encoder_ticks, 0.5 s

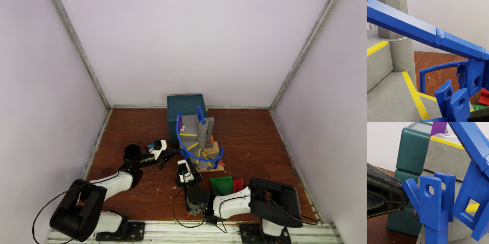R joints 77 101 38 63 67 -14, 237 31 187, 98 18 -1, 18 -96 23, 28. L joints -19 79 25 56 55 1, 273 72 211, 29 -96 1, -96 -29 -4, 0. Camera -110 35 874, 64 1 -77, 2 -100 0
2919,3195,2479,2765,2808,1887,28,1830,2949,2335,2680,2678,2063,0

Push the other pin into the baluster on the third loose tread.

2960,3172,2448,2771,2857,1885,28,1830,2949,2335,2680,2678,2063,0
